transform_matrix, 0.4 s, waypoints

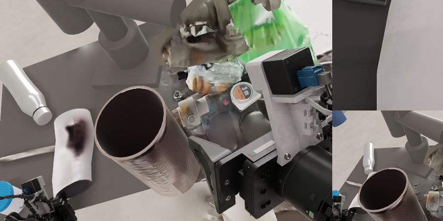R 180 -107 484, 61 74 -28, 65 -67 -37, 94. L 166 401 39, 76 33 -56, 41 -91 2, 13. Camera 19 -172 846, 42 34 -84, 16 -94 -30
right matrix: 0.463 0.648 0.605 0.180 -0.040 -0.667 0.744 -0.107 0.886 -0.368 -0.283 0.484; gripper: 0.094
left matrix: 0.501 0.413 0.761 0.166 0.243 -0.911 0.334 0.401 0.831 0.018 -0.556 0.039; gripper: 0.013

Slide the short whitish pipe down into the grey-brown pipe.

right matrix: 0.461 0.648 0.607 0.180 -0.041 -0.667 0.744 -0.107 0.887 -0.368 -0.281 0.484
left matrix: 0.527 0.425 0.737 0.174 0.240 -0.905 0.350 0.408 0.815 -0.007 -0.579 0.101; gripper: 0.000
